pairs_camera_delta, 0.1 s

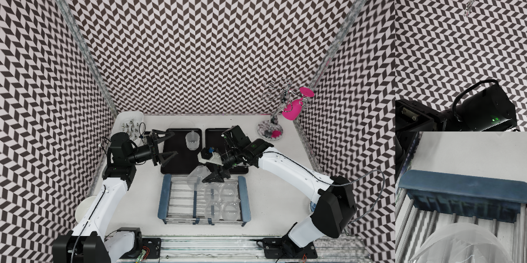R 22 159 726, -82 48 31, -17 -72 67, 66. L -96 48 716, 91 -28 32, -4 -81 -58, 91. Camera 887, 0 -63 -78

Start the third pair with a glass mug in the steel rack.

R: position x=-4 y=+21 z=+8 rotation rx=+4.4 ry=+3.2 rz=-13.6 grip=-41 | L: position x=-2 y=-7 z=+5 rotation rx=+1.0 ry=-2.0 rz=-1.8 grip=+1
